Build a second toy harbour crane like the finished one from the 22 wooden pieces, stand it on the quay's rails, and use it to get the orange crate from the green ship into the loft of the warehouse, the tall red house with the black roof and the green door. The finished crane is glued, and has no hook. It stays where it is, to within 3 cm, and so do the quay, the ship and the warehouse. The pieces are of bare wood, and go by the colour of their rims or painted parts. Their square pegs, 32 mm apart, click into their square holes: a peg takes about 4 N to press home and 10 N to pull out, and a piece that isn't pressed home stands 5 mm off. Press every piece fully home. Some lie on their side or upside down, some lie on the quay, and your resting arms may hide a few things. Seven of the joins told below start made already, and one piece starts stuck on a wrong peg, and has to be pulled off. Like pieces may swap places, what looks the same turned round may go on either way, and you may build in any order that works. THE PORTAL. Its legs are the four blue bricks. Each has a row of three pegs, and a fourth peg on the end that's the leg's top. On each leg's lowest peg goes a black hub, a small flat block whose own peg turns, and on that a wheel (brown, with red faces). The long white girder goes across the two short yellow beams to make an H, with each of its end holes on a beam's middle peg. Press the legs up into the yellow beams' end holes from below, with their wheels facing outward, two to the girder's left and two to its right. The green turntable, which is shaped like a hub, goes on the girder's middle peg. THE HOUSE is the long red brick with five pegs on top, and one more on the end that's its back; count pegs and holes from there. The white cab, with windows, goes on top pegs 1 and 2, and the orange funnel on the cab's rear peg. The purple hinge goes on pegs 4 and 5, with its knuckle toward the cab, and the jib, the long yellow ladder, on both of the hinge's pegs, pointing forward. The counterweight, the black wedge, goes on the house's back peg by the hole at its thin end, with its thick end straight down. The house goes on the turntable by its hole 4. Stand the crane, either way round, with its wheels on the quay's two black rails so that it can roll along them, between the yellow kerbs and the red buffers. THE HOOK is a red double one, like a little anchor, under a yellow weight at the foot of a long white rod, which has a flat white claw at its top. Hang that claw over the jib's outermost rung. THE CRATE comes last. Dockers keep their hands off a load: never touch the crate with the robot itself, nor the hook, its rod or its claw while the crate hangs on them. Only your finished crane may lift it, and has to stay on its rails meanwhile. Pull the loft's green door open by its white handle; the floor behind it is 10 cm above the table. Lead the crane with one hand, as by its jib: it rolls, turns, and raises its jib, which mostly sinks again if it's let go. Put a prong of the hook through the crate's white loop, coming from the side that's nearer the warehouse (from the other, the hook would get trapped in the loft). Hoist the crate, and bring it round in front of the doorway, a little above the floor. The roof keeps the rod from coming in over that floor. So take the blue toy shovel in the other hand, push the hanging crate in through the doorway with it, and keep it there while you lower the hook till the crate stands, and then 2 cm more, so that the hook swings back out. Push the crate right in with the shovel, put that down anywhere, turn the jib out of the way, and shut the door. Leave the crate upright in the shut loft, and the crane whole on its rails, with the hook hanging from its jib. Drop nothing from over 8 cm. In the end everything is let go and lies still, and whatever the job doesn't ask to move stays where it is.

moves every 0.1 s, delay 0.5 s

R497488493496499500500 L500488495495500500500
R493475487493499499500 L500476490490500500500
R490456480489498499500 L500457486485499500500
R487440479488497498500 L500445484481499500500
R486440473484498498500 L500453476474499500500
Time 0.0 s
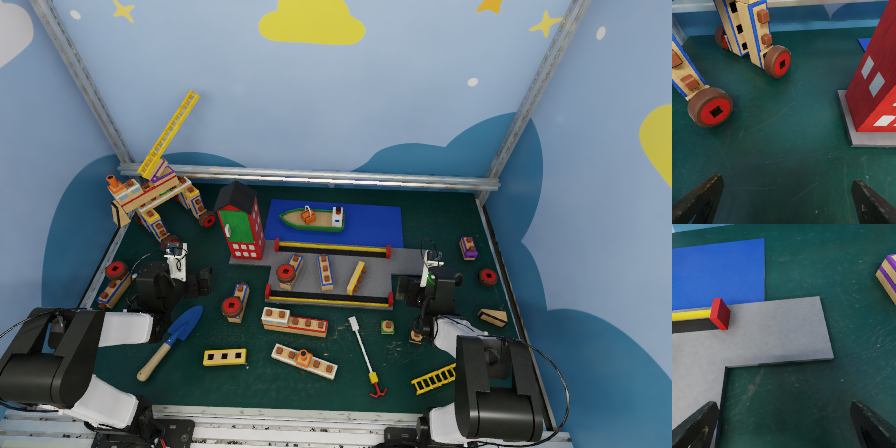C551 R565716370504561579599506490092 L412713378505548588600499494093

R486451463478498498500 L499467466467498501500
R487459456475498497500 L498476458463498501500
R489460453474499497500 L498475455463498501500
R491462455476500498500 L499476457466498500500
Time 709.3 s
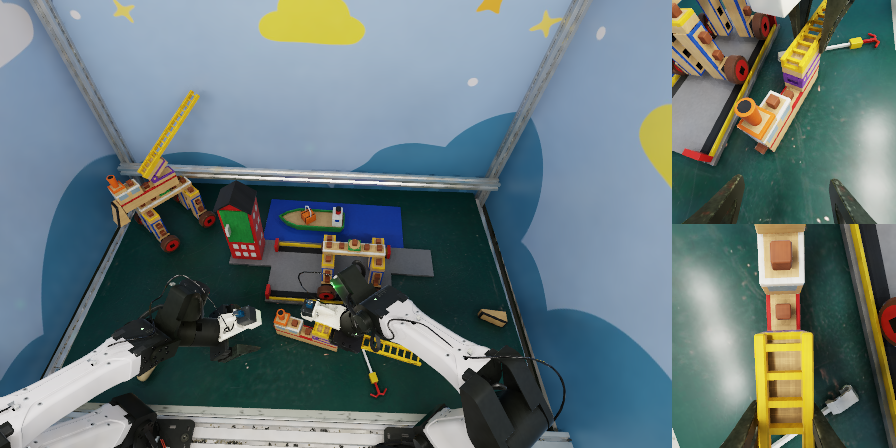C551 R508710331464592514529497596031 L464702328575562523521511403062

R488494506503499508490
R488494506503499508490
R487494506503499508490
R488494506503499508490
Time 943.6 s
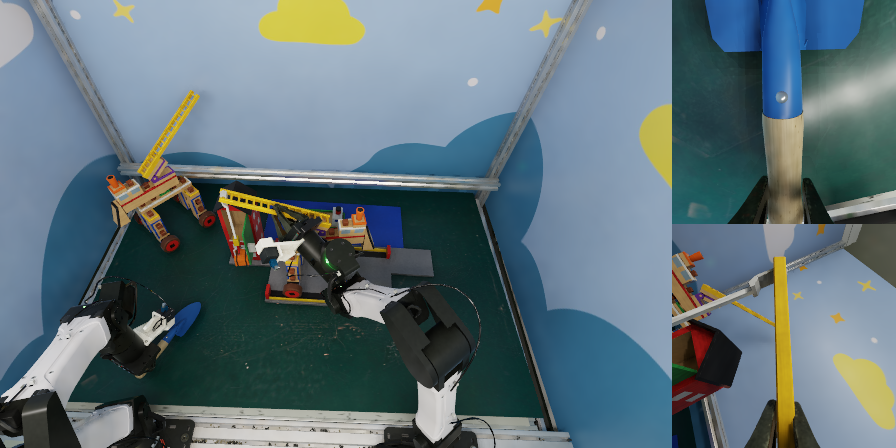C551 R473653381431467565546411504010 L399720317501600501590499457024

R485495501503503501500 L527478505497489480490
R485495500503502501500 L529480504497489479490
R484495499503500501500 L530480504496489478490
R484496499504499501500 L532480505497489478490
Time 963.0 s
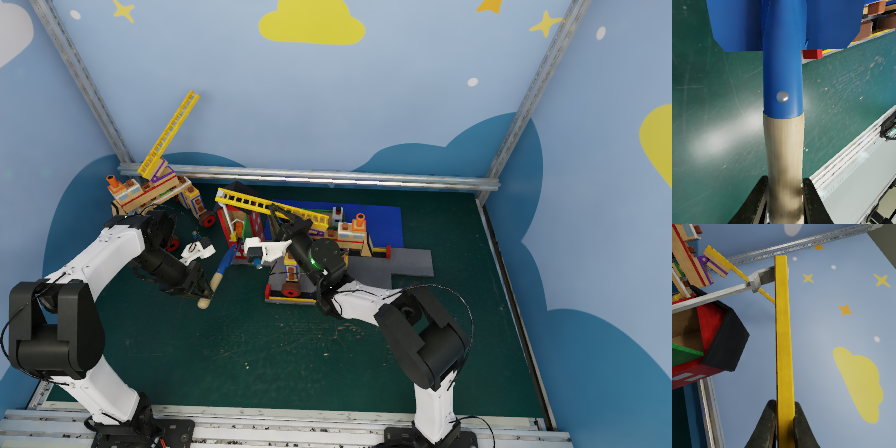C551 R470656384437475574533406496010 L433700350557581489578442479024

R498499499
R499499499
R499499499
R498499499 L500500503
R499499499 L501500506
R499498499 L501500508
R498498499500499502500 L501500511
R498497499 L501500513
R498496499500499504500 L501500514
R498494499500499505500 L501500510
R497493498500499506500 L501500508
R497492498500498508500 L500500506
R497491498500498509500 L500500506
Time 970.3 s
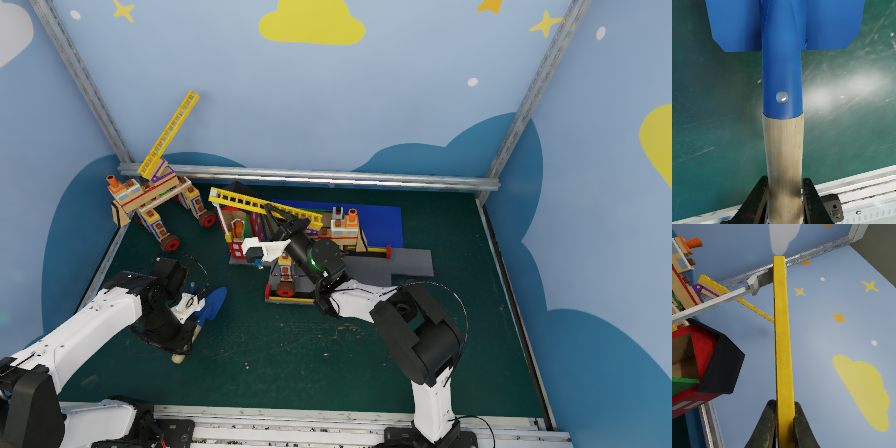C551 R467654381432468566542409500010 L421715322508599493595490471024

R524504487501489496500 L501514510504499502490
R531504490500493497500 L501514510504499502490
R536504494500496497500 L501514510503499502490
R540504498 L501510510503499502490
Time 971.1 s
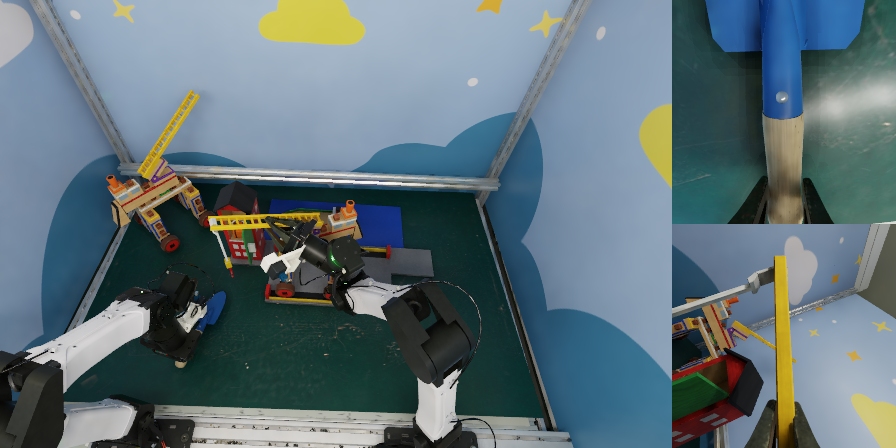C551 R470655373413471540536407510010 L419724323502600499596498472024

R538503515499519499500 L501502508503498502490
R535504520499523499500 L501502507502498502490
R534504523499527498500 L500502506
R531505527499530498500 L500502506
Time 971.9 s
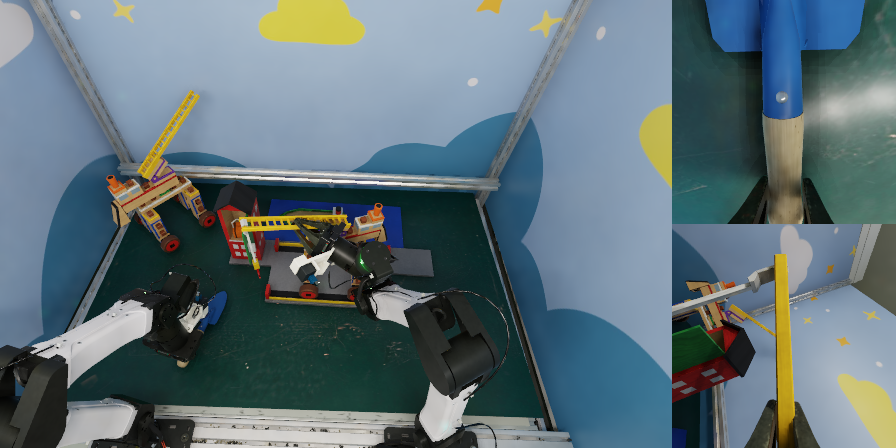C551 R485655373416472547535407508010 L419726324502600500596498472024

R524510534497535493500 L501501505
R523511534497534492500 L501500504
R522512533497533491500 L500500503
R521513532497531490500 L500500503
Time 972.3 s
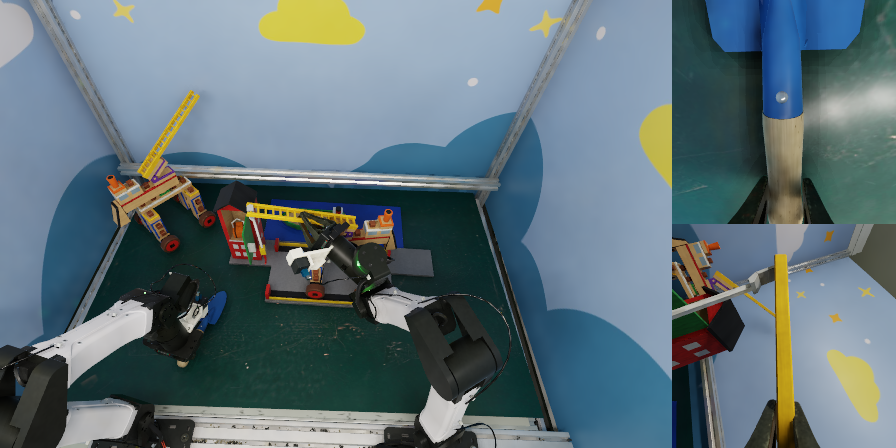C551 R488656378427472562536407500010 L419726324501600500596499473024

R521515530497529490500 L500500503
R521515528496527489500 L500500502
R520516526496526488500 L500500502
R520517524495524487500
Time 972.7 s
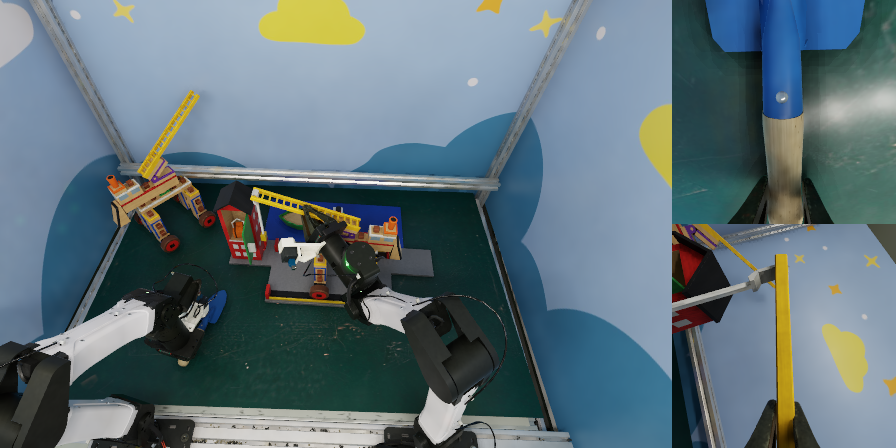C551 R489656384443475578533406494010 L419726325500600501596500473024

R520518522495522487500 L500499502
R519519520495520487500
R519519519495519487500
R519517515495515488500
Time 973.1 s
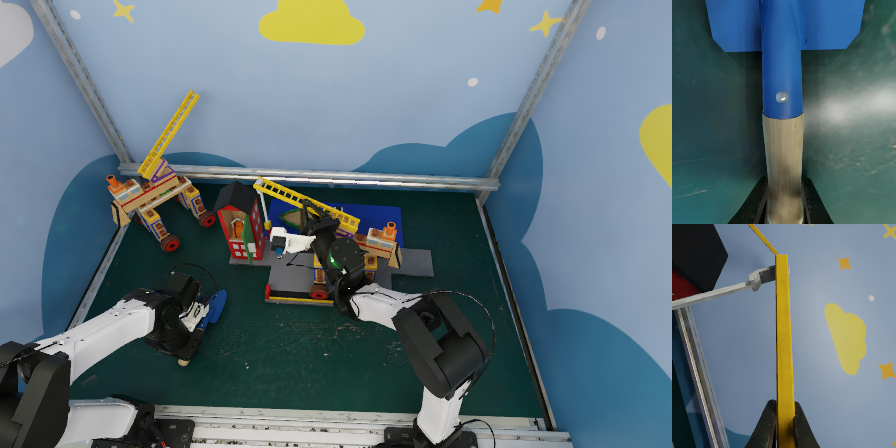C551 R489658389457479588527404490010 L419726325500600501596500473024

R518517513495514489500
R518517513494513488500
R518517513494514489500
R518517512494513489500
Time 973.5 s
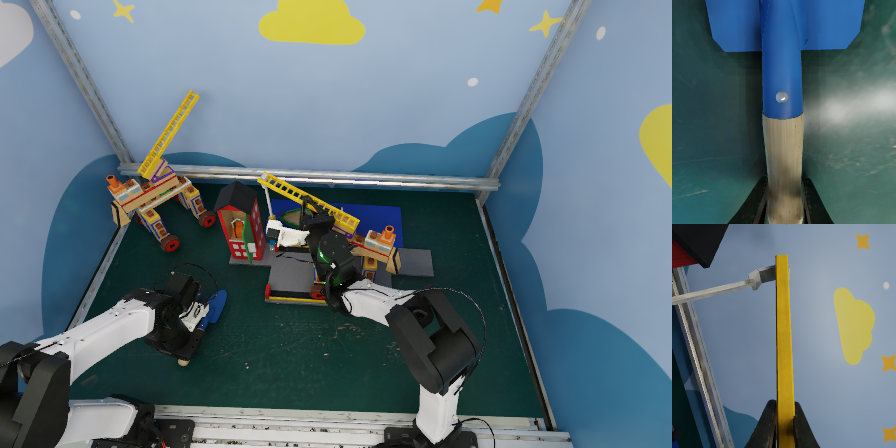C551 R490660393469484594519402490010 L419726325500600501596500473024

R517516511495512489500
R517515510495511490500
R517514509496510491500 L501499502
R517513508496509491500 L501499502
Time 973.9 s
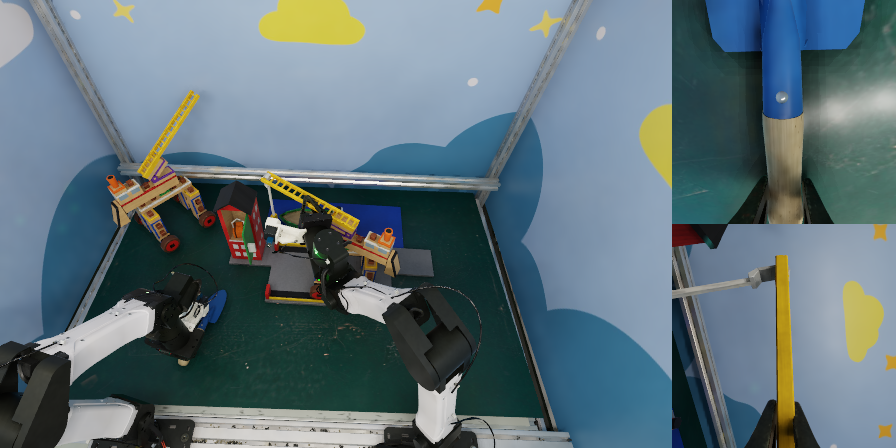C551 R490661395474488596513401492010 L419726325500600501596500473024

R517512507497509492500
R517512507497509492500
R517511507497509493500
R516511507497508493500
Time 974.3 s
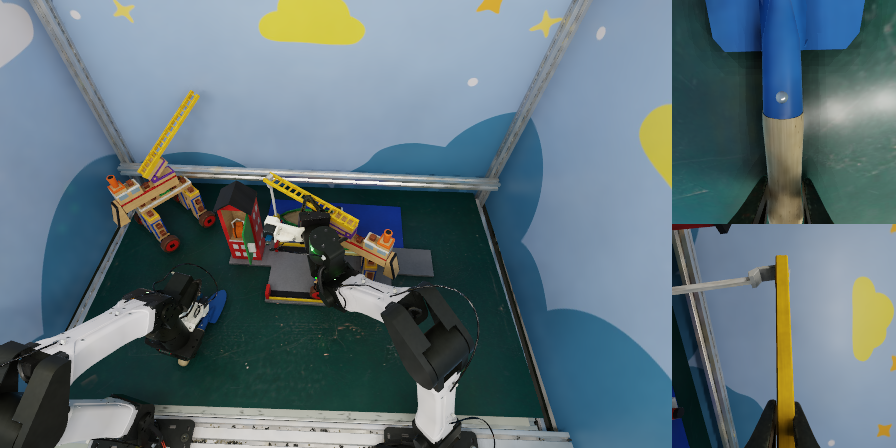C551 R490663397477492597509401494010 L419726325500600501596500473024

R516511507498508493500
R516510507498508494500
R516510507498508494500
R517510507498508494500
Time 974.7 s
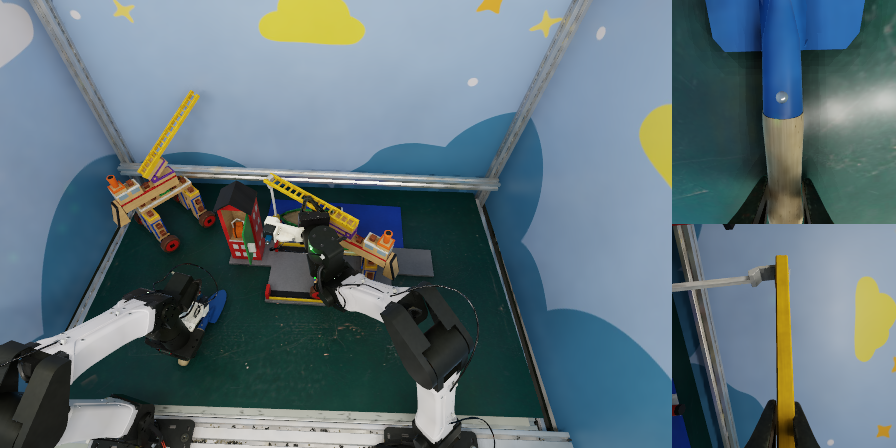C551 R490663397478493597507400495010 L419726325500600501596500474024

R517510506498508494500
R517510506498508494500
R517510506498508494500
R517510506498508494500
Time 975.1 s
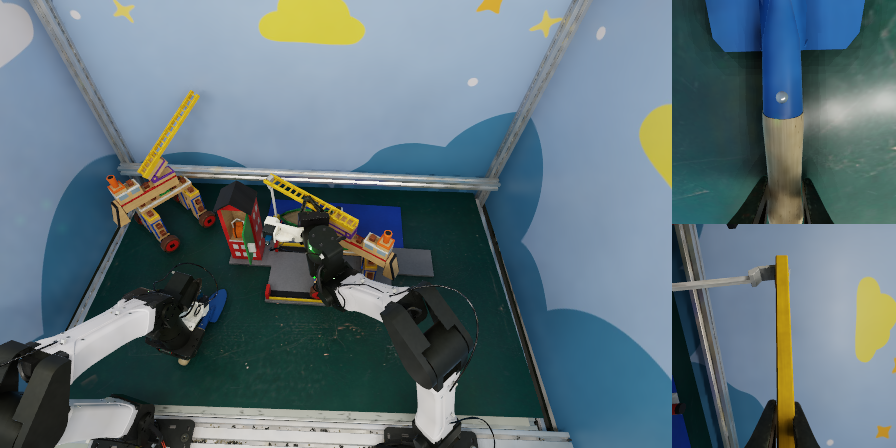C551 R490664397478494597507400495010 L419726326500600501596500474024

R517510506498508494500
R515509506498507495500
R513508505498505496500
R509506503498503497500
R506505502498502498500
R505505501
R505504501
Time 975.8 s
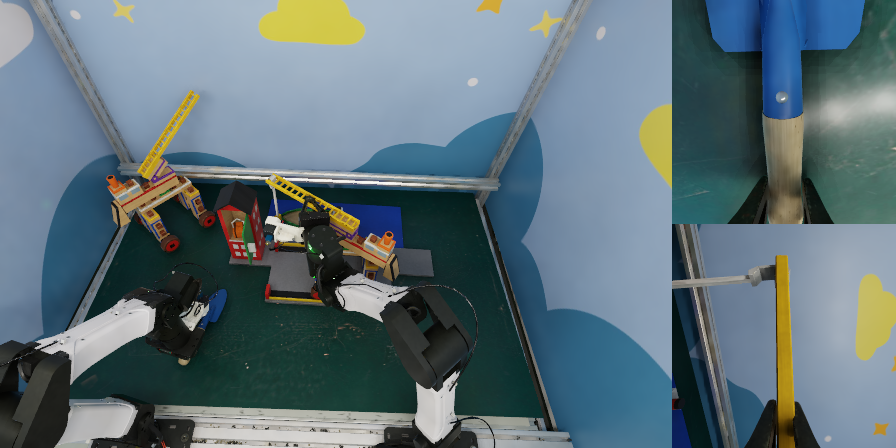C551 R492664398481494598504400495010 L419726326500600502596500474024

R504504501
R504504501
R504504501
R504504501
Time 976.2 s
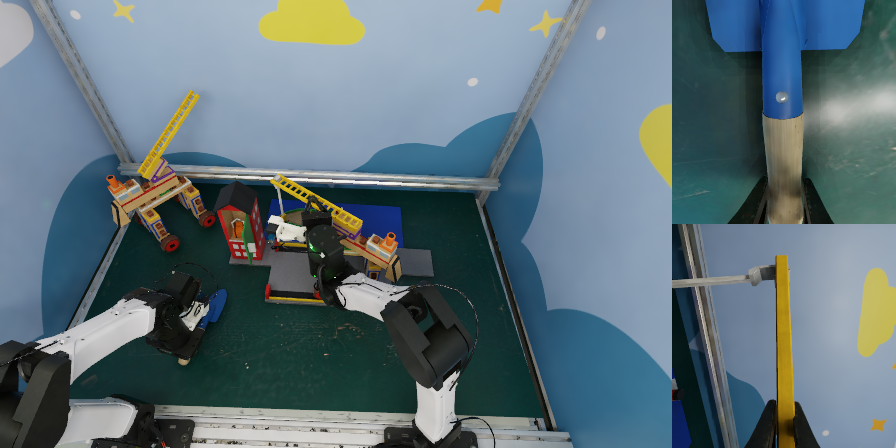C551 R493665398484495599502400496010 L419726326500600502596500474024

R504504501
R504504501
R504504501
R504503501
R503502501
R501502500
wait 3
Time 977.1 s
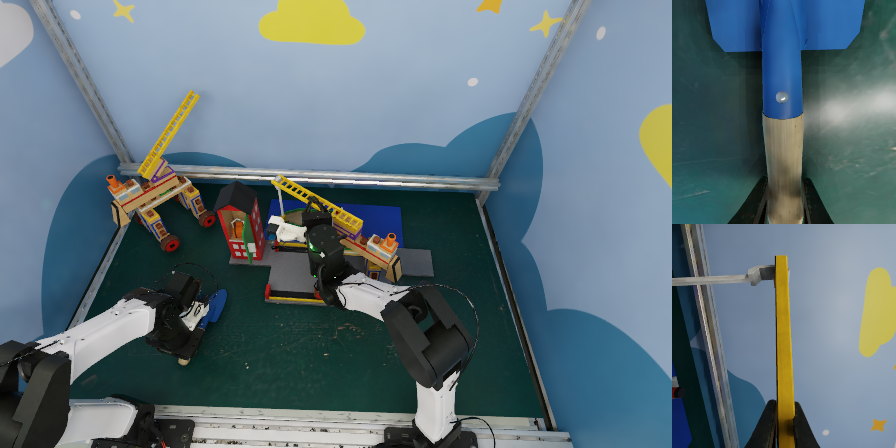C551 R494665398484496599501400496010 L419726326500600502596500474024

hold
hold
hold
hold
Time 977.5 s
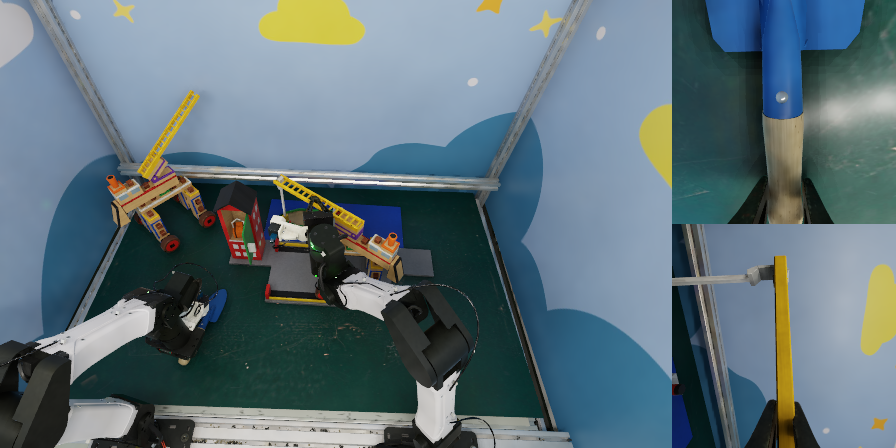C551 R494666399485497599501400497010 L419726326500600502596500474024

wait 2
R499501499500499500530 L500500500500501500527
R499501499500499500530 L500500500500501500527
R499499499501499501517 L500500500500501500523
R498497499
R497496499
R497496499
R496496499
R496496499
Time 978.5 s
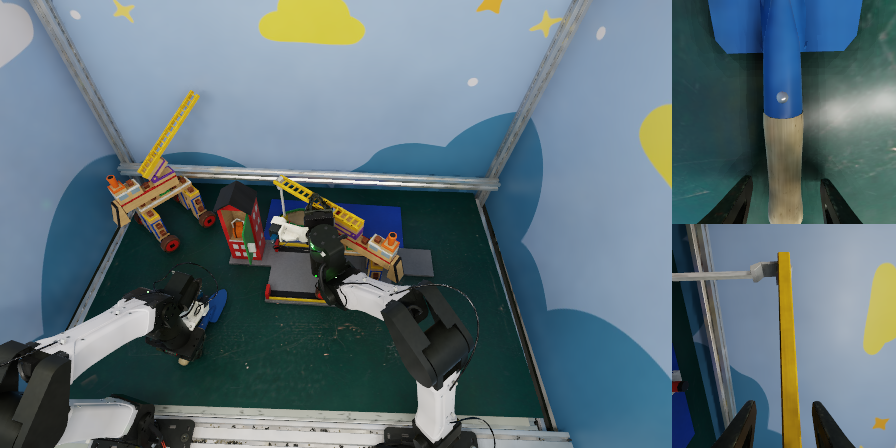C551 R495667399486498599500400498039 L420726326500600502596500474049

R496495499
R496495499502498501500
R496496499502498501500
R496495499502498501500
R496495499502498501500
R496496499502498501500
R496495499502498501500
R496495499502497501500
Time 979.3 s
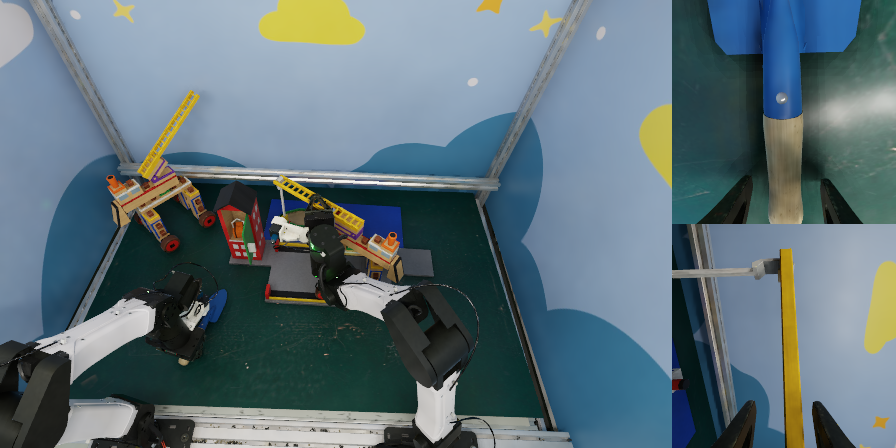C551 R495667399487498599500400498039 L420726326500600502596500473049

R496495499502497501500
R495495498502497501500
R495496498502497501500
R495495498502497501500
R495495498502497501500
R495495498502497501500
R495495498502497501500
R497495488502497501500 L500488499
R499495479502497501500 L500475499
R500493468503497502500 L500462500501499499500
R501485463504498503500 L500454501
R509487460503498503500 L502461500502494496500
R516487461503498503500 L504469499502490494500
R516486470504499503500 L505481498502490494500
R521485474504500503500 L507484501503488492506
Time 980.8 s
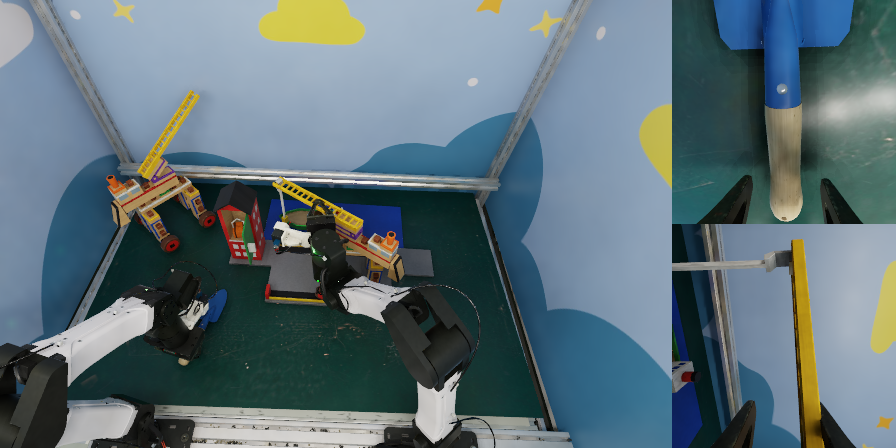C551 R497670396487500599499400500039 L420723326500600502596500473049

R523483474504499503500 L509484506506486490506
R522482475504499503500 L509485508506486490500
R518481477504499503500 L510483512509484488500
R514483479504499503500 L512482515510483487500
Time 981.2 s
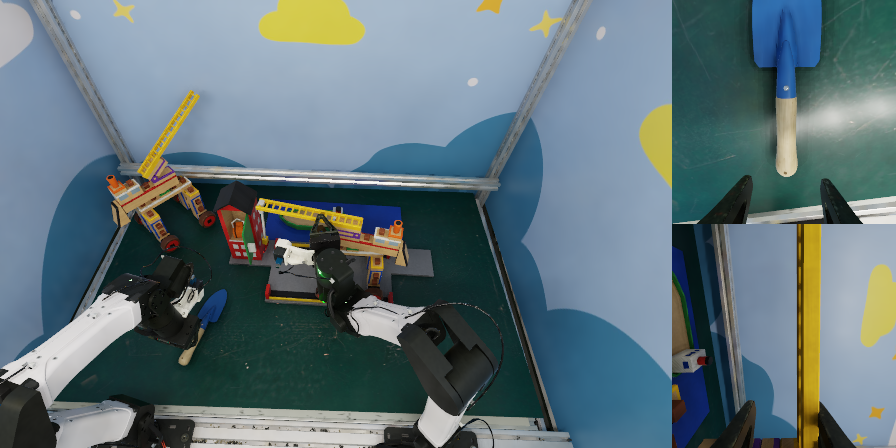C551 R500670384485500599499400500039 L421711328503600507597499475049

R509488484503499502500 L514481518512482485500
R502490490502498501500 L516480521514481484500
R497491496502498501500 L517481522514481483500
R495492497502497501500 L517482522514482482500
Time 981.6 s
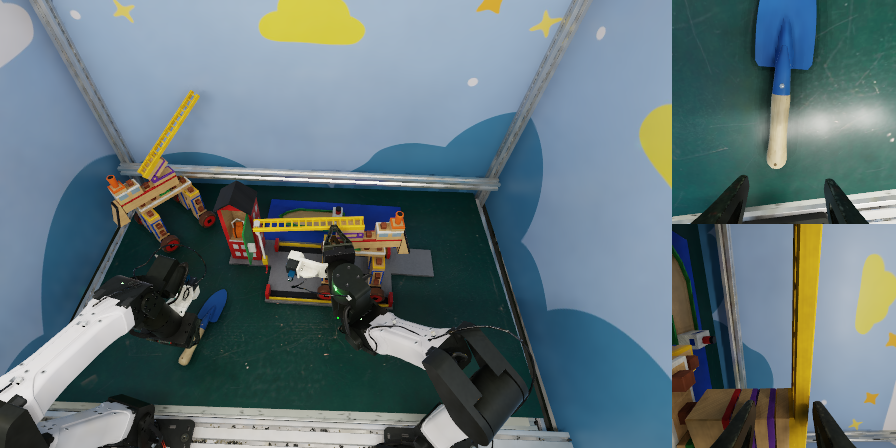C551 R507668376485500599499400500040 L422708327508599511599494484055

R495491497503497501500 L518485521514483482500
R495491497503497502500 L519486521514484482500
R495491497503497502500 L521485522515484481500
R495491497503497502500 L522483523516485481500
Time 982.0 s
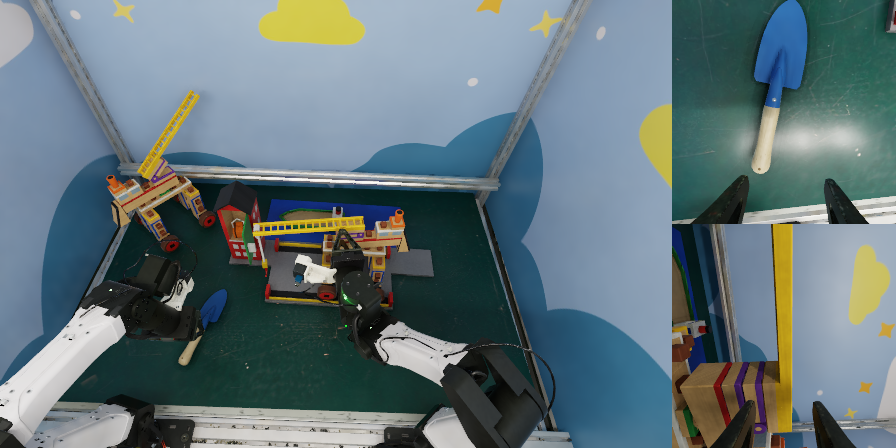C551 R511667372487499599500400499040 L425703331516596522599484497055

R495491497503497501500 L522482525516485481500
R495491497503497502500 L522480526517486481500
R495491497503497502500 L521480527518485481500
R495491497503497501500 L519480527519485481500
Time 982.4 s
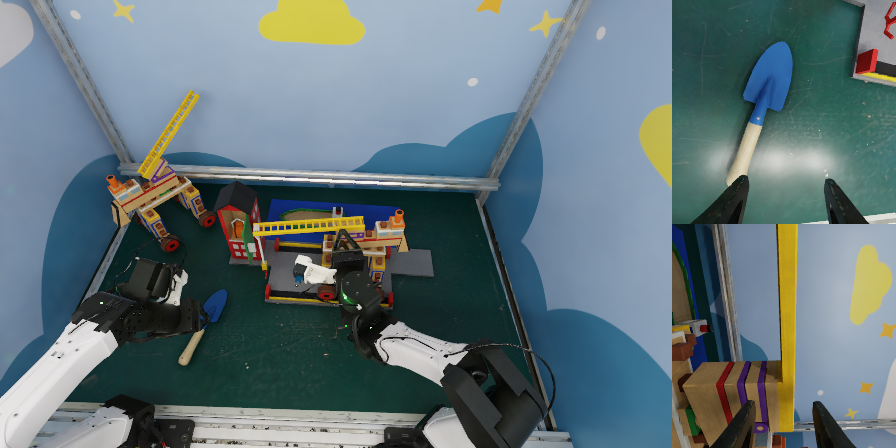C551 R511667372487499599500400499040 L429699334525590537595470510055

R496491497503498502500 L519479527520485481500
R496491497503498501500 L518478528521484481500
R496491497503498502500 L518477528522484481500
R497491497503498502500 L517475528522484480500
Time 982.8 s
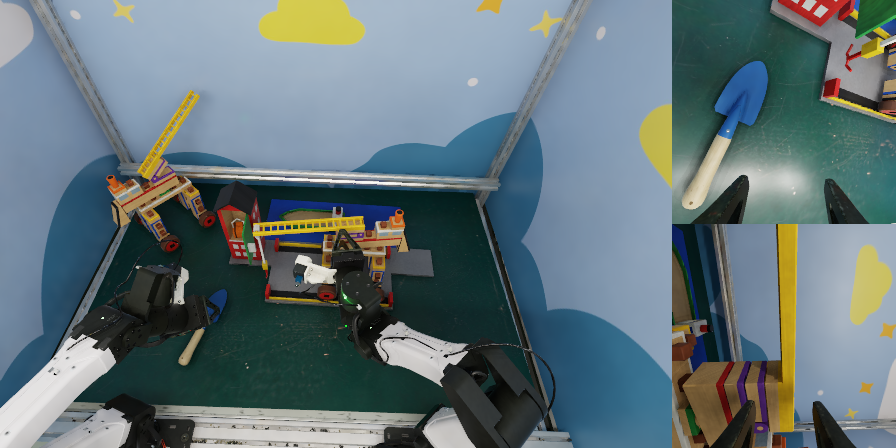C551 R511667372487499599500400499040 L435697338533581550588455516055

R496491498503497501500 L515474527523483479500
R497491498503498502500 L514472526523483479500
R496491497503497502500 L513472525523482478500
R496491497503497502500 L513471524522482477500
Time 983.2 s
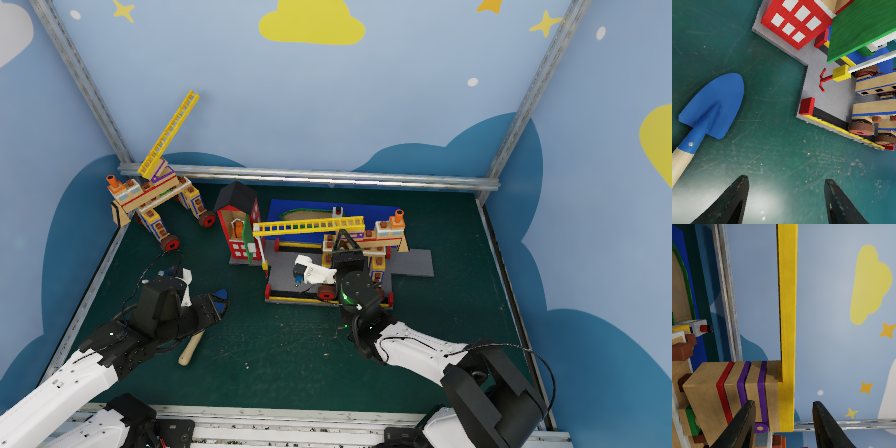C551 R511667372487499599500400499040 L441697341536569563579442519055

R496491497503498502500 L511471523522482477500
R496490497503498502500 L510471522521481476500
R496490497503498502500 L508471520520481475500
R496490498503498502500 L508469519520481474500
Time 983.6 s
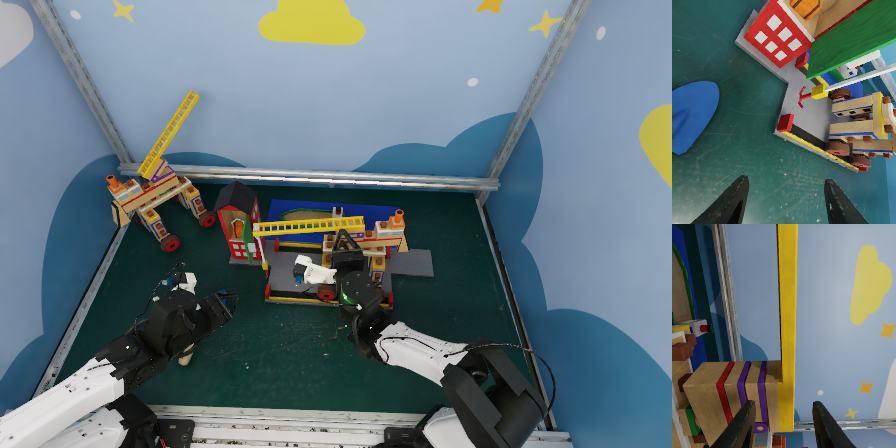C551 R511667372487499599500400499040 L446696345536555576568429518055

R496490498503497502500 L506468518520480473500
R496490498503497502500 L505470516520480473500
R496490497503497502500 L503471514519480473500
R496490497503498502500 L502472513518480472500
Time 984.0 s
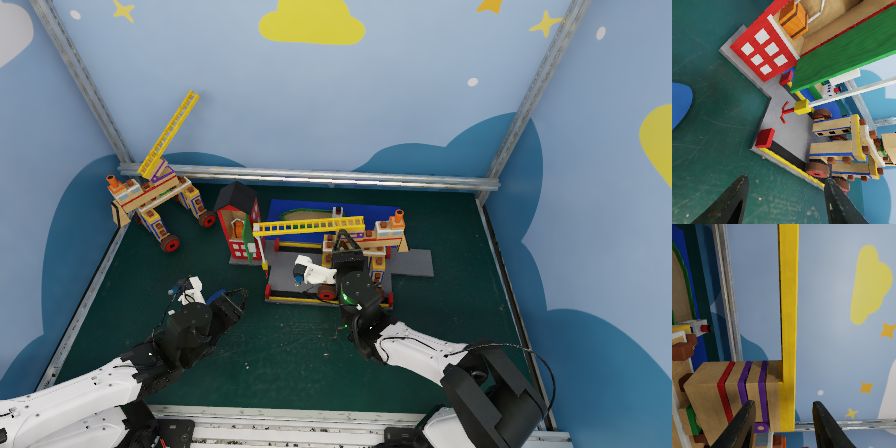C551 R511667372487499599500400499040 L451697348532540586557420517055

R496490497503498502500 L500472513517479472500
R496490497503498502500 L501472513516479472500
R496490497503498502500 L502470515516479472500
R496490498503497502500 L501471515516479473500
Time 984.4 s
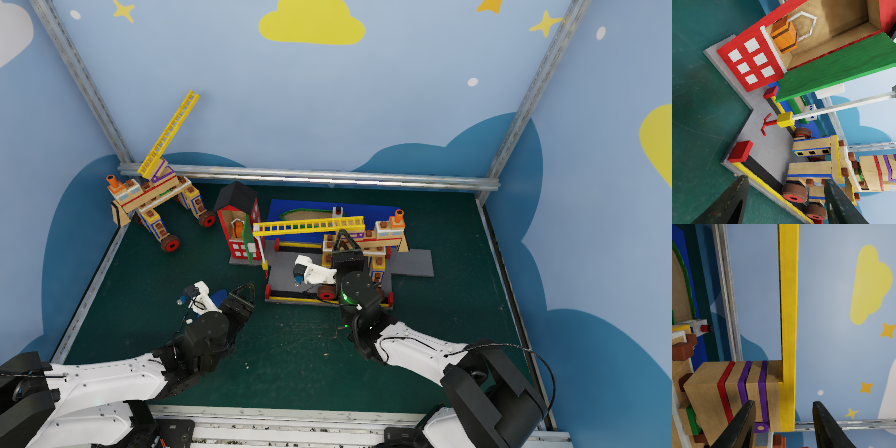C551 R511667372487499599500400499040 L455696352523526594542411514055

R496490498503498502500 L498476511512484478500
R496490497503498502500 L495480509510488483500
R496490497503498502500 L494483508508491486500
R496490498503498502500 L496488510506493489500
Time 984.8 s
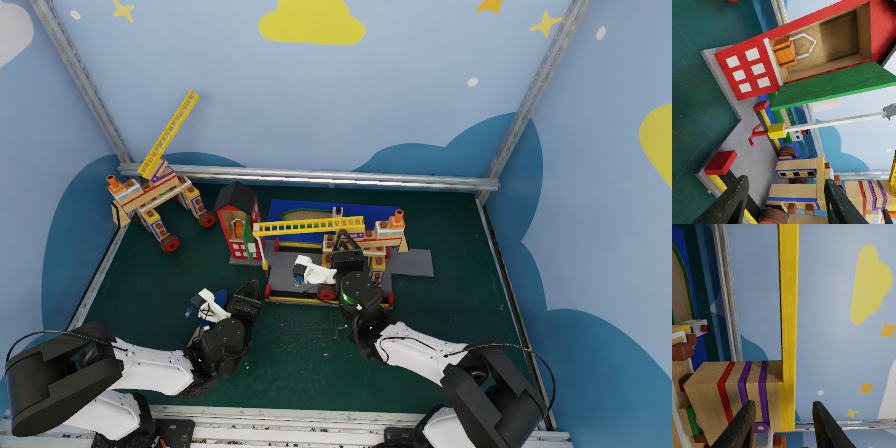C551 R511667372487499599500400499040 L457696355509514599527404511055

R496490498503497502500 L498491511505494491500
R496490498503498502500 L498491511504495491500
R496490497503498502500 L497492511504495492500
R496490497503498502500 L496493509504496493500
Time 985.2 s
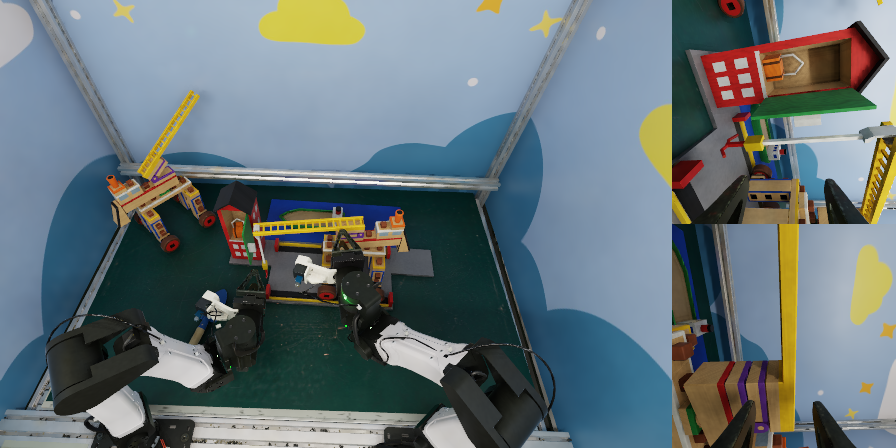C551 R511667372487499599500400499040 L458693358496505600511401506055

R497490498503498502500 L496495506503497494500
R496490498503498502500 L496494505503498495500
R496490498503497502500 L497493505503498494500
R496490497503497502500 L497493505503498495500
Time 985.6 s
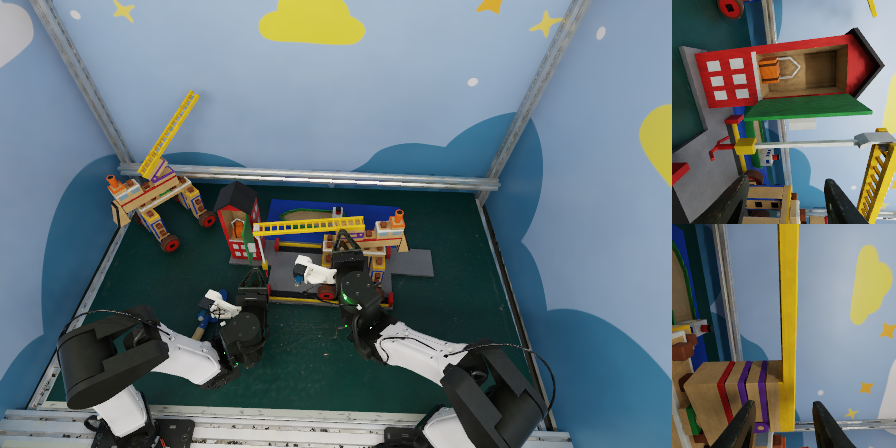C551 R511667372487499599500400499040 L459692360493503600507400504055

R496490497503497502500 L497493504503498495500
R496490497503498502500 L497493504503498495500
R496490497503498502500 L497493504503499495500
R496490497503498502500 L497493504503499495500
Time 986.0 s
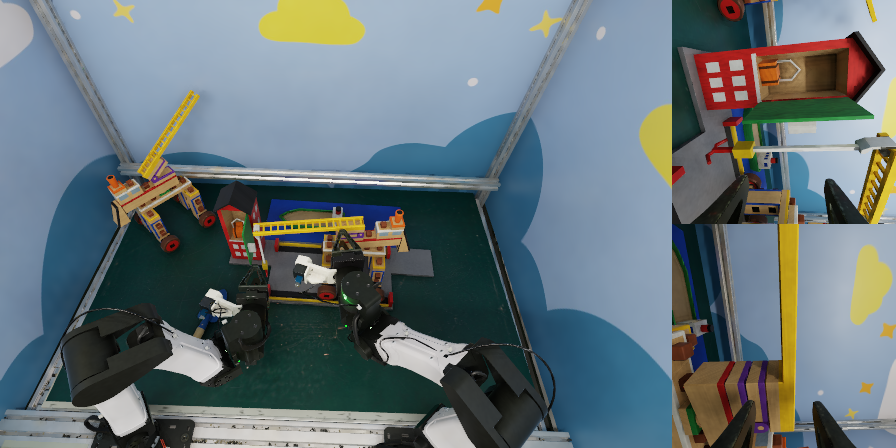C551 R511667372487499599500400499040 L459692361491503600506400504055

R497490498503498502500 L497494504503499495500
R497490498503498502500 L497493504503499495500
R496490498503497502500 L497493504503499495500
R496490497503497502500 L497494504503499495500
R496490497503497502500 L498493504503499495500
R494491497502493501522 L498493504503499495500
R492491497502489501522 L497493504503499495500
R491492497502484501512 L498494504503499495500
R489493496501480500500 L498494504503499495500
R486495495501478500500 L498493504503499495500
R484495494500476500500 L498493504503499495500
R482496493500475500500 L498494504503499495500
R482497493500475500500 L497494504503499495500
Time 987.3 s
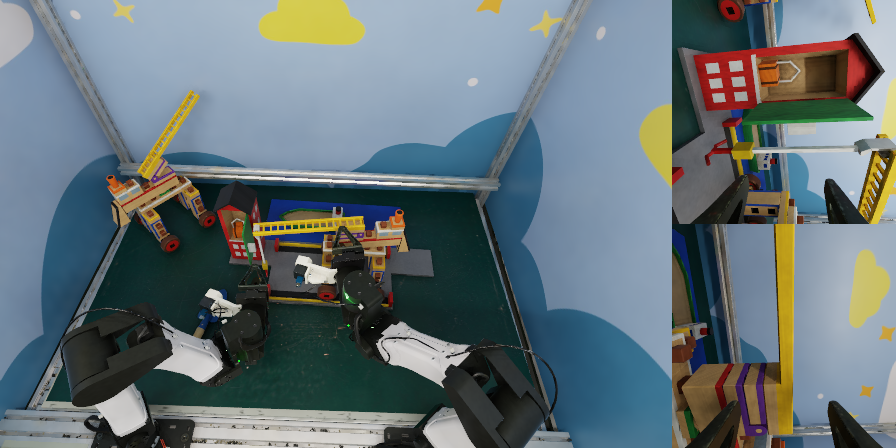C551 R511667372485499599500400499061 L459692361491503600506400504055

R481496491500474500500 L497494504503499495500
R481496491500474500500 L498494504503499495500
R481495491500474500500 L497494504503499495500
R481493491501475501500 L498494504503499495500
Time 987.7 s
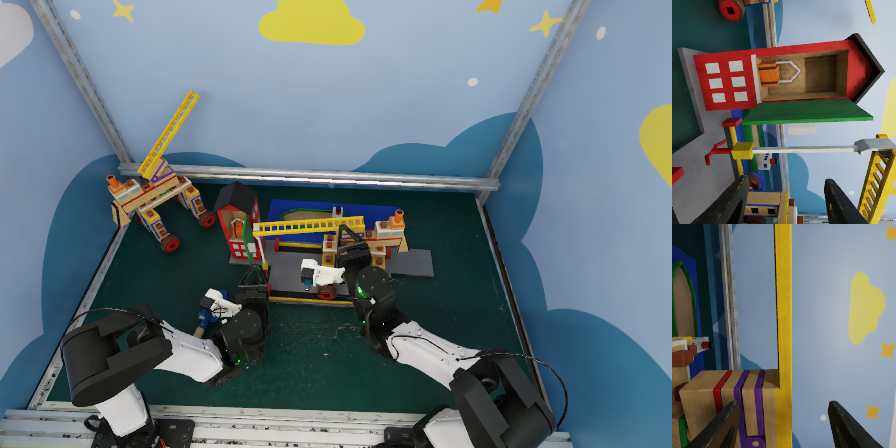C551 R510666373469500595500400499061 L459692361491503600505400504055

R481492491501475501500 L498494504503499495500
R481492493501475501500 L498494504503499495500
R481490494501475501500 L498494504503499495500
R482488495502476501500 L497494504503499495500
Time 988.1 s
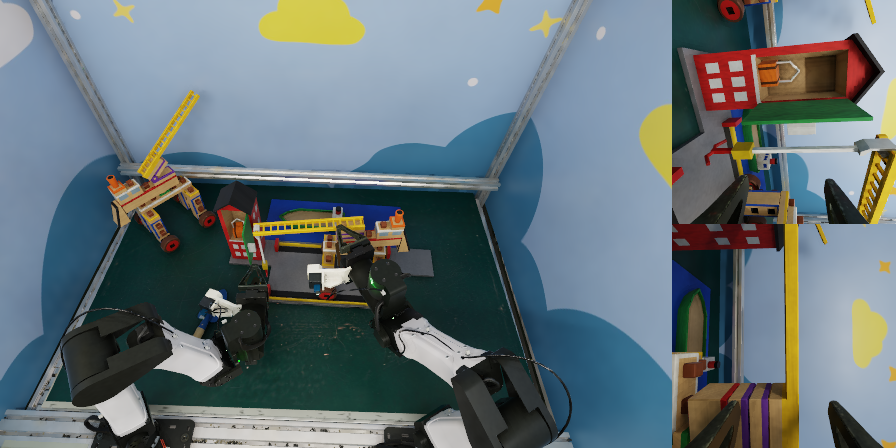C551 R509668373451502587499400502061 L459692361491503600505400504055

R484488494502482501500 L498495504502499496500
R487490494502487501500 L499496503502500497500
R489490495502491501500 L501497502
R492490498502494501500 L501497501
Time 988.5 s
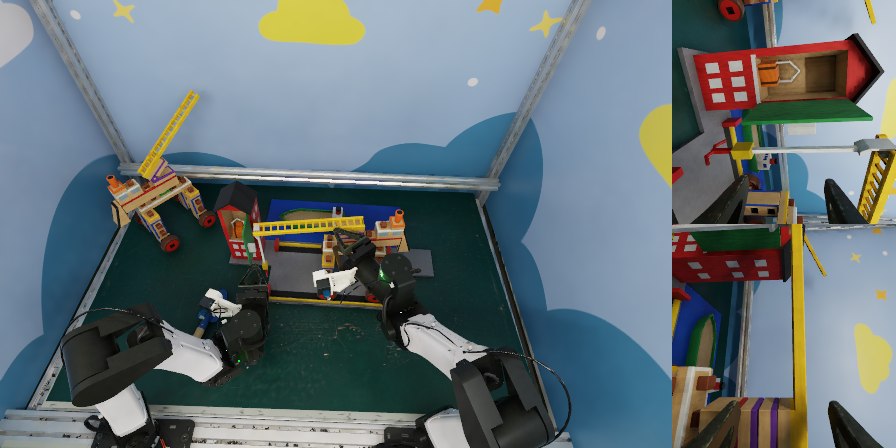C551 R507669372436504576498400504061 L459691361491503600505400503055

R493490500502495501500 L501498501
R494490500502496501500 L501498501
R495490501502497501500 L501498501
R495491501502497501500 L501498501
